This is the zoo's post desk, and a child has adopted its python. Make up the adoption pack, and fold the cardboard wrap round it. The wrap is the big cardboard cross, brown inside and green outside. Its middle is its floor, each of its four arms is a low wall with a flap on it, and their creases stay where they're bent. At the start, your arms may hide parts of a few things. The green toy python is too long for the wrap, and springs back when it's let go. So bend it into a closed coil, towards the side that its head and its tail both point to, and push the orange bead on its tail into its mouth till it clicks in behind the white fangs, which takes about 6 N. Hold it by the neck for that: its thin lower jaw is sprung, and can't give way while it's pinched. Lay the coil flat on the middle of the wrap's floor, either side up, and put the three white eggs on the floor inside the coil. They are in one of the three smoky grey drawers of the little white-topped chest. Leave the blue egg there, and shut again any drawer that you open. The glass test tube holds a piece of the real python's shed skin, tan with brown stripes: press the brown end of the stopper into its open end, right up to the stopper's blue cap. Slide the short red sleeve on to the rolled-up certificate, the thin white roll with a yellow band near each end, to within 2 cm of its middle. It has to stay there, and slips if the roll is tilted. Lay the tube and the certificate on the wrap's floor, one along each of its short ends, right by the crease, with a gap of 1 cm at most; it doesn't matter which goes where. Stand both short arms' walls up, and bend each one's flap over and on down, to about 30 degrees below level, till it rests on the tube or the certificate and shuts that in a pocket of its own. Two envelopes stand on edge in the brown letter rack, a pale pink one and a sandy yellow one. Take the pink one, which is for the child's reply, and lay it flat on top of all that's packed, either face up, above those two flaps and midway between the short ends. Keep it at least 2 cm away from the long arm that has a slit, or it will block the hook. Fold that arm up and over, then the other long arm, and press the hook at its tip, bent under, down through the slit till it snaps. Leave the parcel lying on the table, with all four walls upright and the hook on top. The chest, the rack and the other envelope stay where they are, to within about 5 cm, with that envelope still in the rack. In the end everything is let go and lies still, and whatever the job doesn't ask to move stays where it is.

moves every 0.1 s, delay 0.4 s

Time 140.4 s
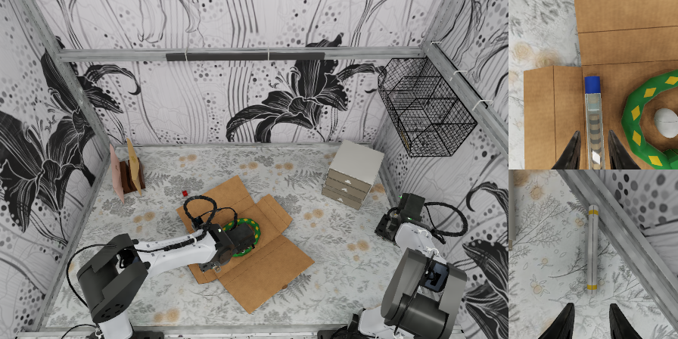C551 R613715355529587540581500441033 L463717344470587539584505553027

L498476537493532495500
L499476538494533494500
L499478538494533494500
L498481537494534495500
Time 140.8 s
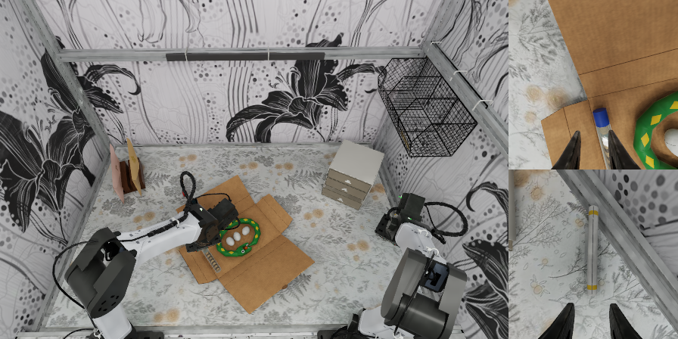C551 R613715355529587540581500441033 L455714352474591532593515532027

L497484536494534495500
L495486534494534495500
L495484534495534495500
L495483534497534495500
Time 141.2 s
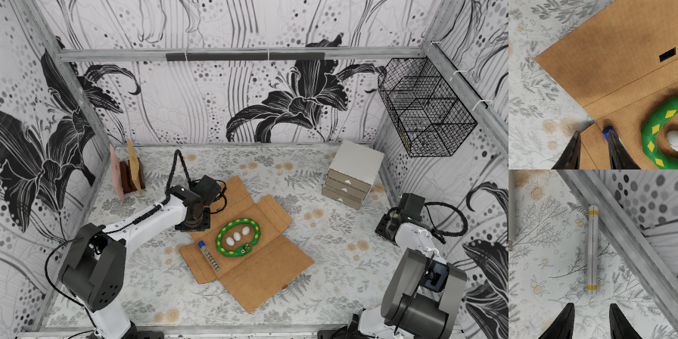C551 R613715355529587540581500441033 L451708364485594530599514505027

L495483534498534494500
L495486534498534494500
L494487535498533493500
L494491534499533493500
